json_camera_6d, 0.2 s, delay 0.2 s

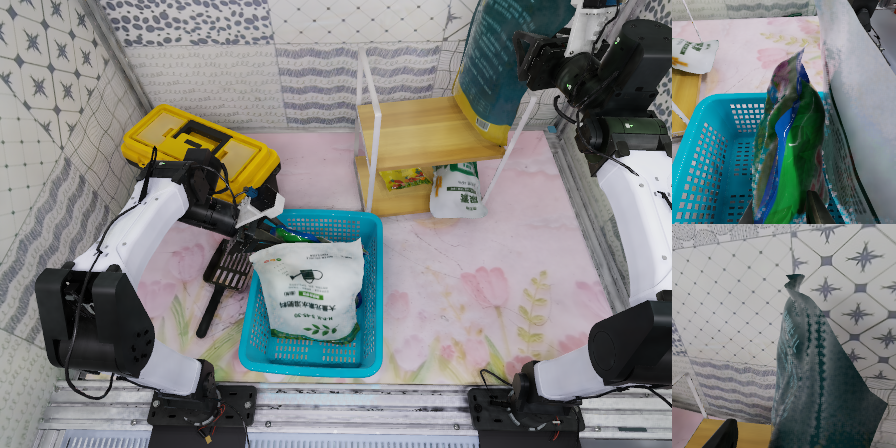R 316 -296 634, -27 -79 56, 96 -20 19, 59. L -95 26 734, 87 33 36, -9 84 -54, 27. Camera 842, -3 -55 -84
{"right": {"position": [0.316, -0.296, 0.634], "rotation": [0.037, -0.586, -0.809, 0.962, -0.200, 0.188], "gripper": 0.059}, "left": {"position": [-0.095, 0.026, 0.734], "rotation": [0.477, -0.440, -0.761, -0.090, 0.836, -0.541], "gripper": 0.027}}

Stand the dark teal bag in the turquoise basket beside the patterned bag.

{"right": {"position": [0.315, -0.304, 0.647], "rotation": [0.032, -0.588, -0.808, 0.965, -0.194, 0.179], "gripper": 0.060}, "left": {"position": [-0.095, 0.027, 0.734], "rotation": [0.477, -0.441, -0.760, -0.089, 0.836, -0.541], "gripper": 0.022}}
